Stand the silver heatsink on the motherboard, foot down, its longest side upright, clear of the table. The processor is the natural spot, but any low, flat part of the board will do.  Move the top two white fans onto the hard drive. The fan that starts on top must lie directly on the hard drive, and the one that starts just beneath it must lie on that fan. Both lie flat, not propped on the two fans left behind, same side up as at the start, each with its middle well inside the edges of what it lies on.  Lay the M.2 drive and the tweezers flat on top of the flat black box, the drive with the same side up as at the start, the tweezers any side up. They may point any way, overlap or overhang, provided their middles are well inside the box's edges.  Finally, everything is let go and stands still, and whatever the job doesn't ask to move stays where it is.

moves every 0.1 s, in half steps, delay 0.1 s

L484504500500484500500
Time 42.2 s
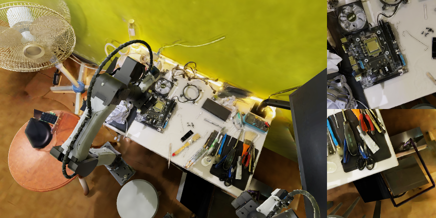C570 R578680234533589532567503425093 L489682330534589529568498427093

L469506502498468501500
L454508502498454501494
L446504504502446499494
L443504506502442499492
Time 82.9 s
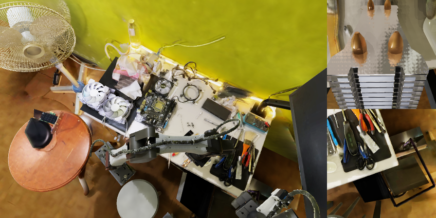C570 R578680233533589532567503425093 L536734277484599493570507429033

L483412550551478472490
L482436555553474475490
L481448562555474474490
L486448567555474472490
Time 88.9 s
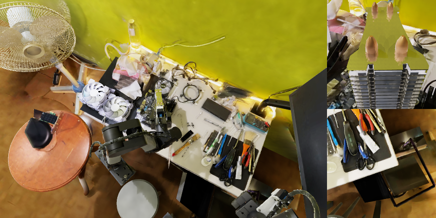C570 R578680233533589532567503425093 L501737337493519598600499508060

L506490443484518505500
L502500445479510508500
L502504448474506506500
L499510440470504508492
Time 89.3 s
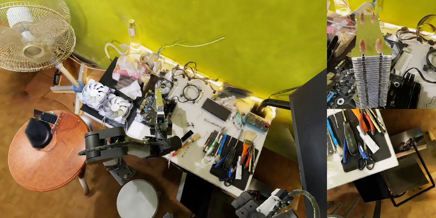C570 R578680233533589532567503425093 L504732328503524597600497497060

L491514433465502512492
L487512419459502513488
L482506411453500512492
L477506426462498511495
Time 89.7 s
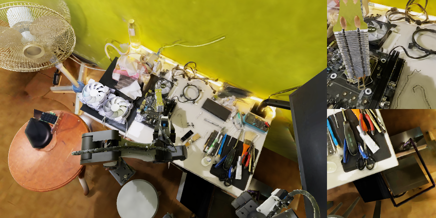C570 R578680233533589532567503425093 L509732317508539592600497493048

L472506426461496512491
L472506421457496514492
L480502428462498511495
L487506424459498510493
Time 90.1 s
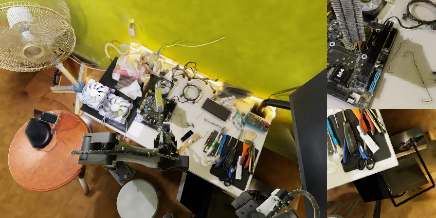C570 R578680233533589532567503425093 L510731306509556582600496491038

L486514422461498512493
L489512427463500513500
L493522434468500512494
L493530449474498515494
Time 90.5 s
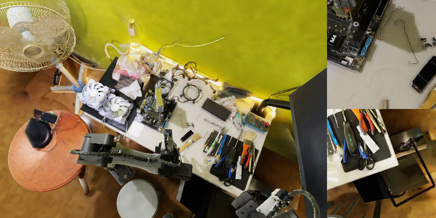C570 R578680233533589532567503425093 L512731294511570570599494490031

L492532456479498515500
L494526462482500513500
L495520468485500509500
L495516473489500509500
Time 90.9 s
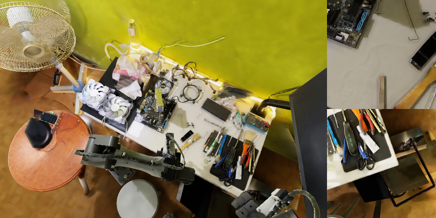C570 R578680233533589532567503425093 L513735288509578562599496490027

L496514477491500508500
L497514479491500508500
L497512479491500508500
L499512479492500507500
